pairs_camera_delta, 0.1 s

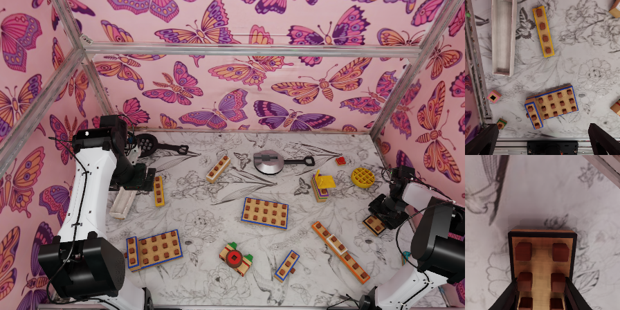R 511 224 927, 14 54 83, 57 64 -51, 45. L -280 93 765, -1 49 87, 100 2 1, 95. Camera 879, 1 -64 -77

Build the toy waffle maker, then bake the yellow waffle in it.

R: grip=-15 | L: position x=+0 y=+0 z=+0
